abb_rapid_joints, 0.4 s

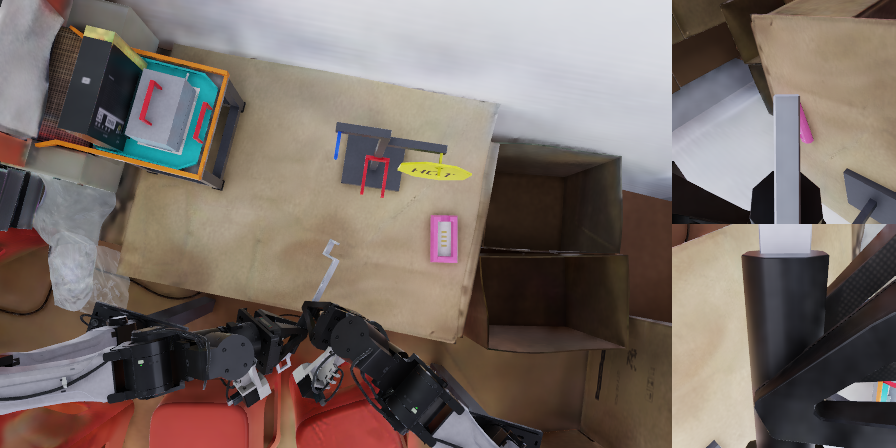R joints 64 97 89 -36 -9 -102, 185 39 240, 16 70 -70, 13 69 72, 20. L joints -67 72 64 -33 4 114, 143 55 240, 24 -71 -66, 15 70 -70, 20. Camera 290 26 1010, 6 2 -100, 28 -96 0
T_ROB_R: MoveAbsJ [63.6,96.9,88.6,-36.4,-9.2,-102.0], vmax, fine, tool0;
T_ROB_R: g_MoveTo 19.8;
T_ROB_L: MoveAbsJ [-66.5,71.9,64.1,-33.1,3.9,114.5], vmax, fine, tool0;
T_ROB_L: g_MoveTo 19.5;

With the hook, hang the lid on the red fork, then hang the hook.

T_ROB_R: g_MoveTo 39.6;
T_ROB_L: MoveAbsJ [-66.5,71.6,63.5,-32.4,4.0,114.4], vmax, fine, tool0;
T_ROB_L: g_MoveTo 0.0;
